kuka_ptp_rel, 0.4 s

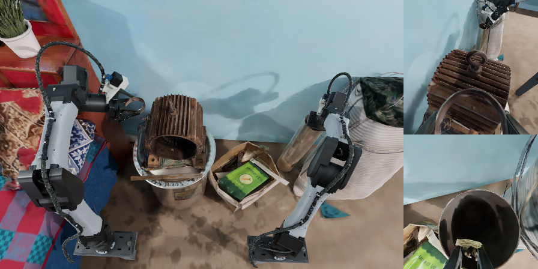R joints -24 125 102 -35 -4 -7, 504 -519 489, 49 -15 -86, -27 -96 1, 19. L joints 7 99 105 -70 61 56, 380 203 731, 30 -85 -43, -92 -37 9, 66. Camera -119 -26 1373, 52 0 -85, 3 -100 1

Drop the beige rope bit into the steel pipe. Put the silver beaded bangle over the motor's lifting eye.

R: PTP_REL {A1 -0.10, A2 1.47, A3 1.68, A4 -0.02, A5 0.31, A6 0.20}
R: GRIP(5.6)
L: PTP_REL {A1 -0.41, A2 2.05, A3 2.46, A4 -1.82, A5 1.05, A6 3.63}
L: GRIP(55.4)
